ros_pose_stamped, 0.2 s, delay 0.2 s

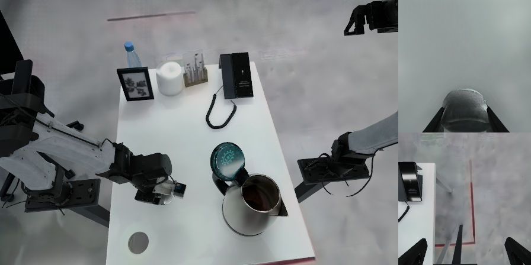R 278 -474 362, 49 0 -87, 0 -100 0, 95. L -21 130 18, -13 -33 -94, -94 35 1, 48. Camera -242 35 779, 50 -5 -86, -10 -99 0
right_pose: {position: {x: 0.2780, y: -0.4738, z: 0.3622}, orientation: {x: -0.968, y: -0.001, z: -0.253, w: 0.000}}
right_gripper: {position: 0.0946}
left_pose: {position: {x: -0.0207, y: 0.1300, z: 0.0176}, orientation: {x: 0.562, y: -0.807, z: 0.100, w: 0.149}}
left_gripper: {position: 0.0483}

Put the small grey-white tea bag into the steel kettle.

left_pose: {position: {x: -0.0206, y: 0.1297, z: 0.0178}, orientation: {x: 0.562, y: -0.807, z: 0.100, w: 0.149}}
left_gripper: {position: 0.0396}
